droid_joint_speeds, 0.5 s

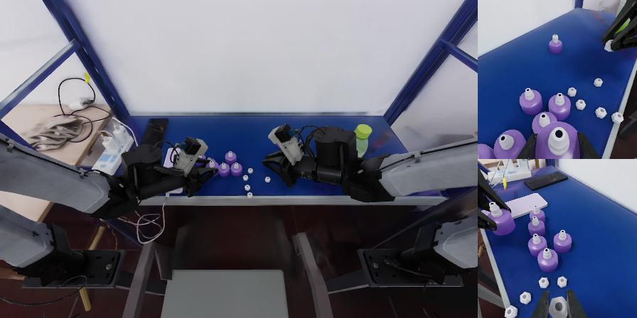R joints 50 88 29 33 -7 -2, 246 -74 106, 48 76 -42, 84 -54 -2, 16. L joints -52 93 21 52 4 1, 236 83 90, 53 -77 -34, -82 -57 1, 32. Camera -83 4 550, 60 0 -80, 0 -100 -1

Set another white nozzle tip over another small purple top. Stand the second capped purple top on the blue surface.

[-0.14, 0.35, 0.63, -0.37, -0.49, -0.25, 0.89, 0.35, 0.33, 0.45, -0.23, 0.69, 0.30, 0.70]
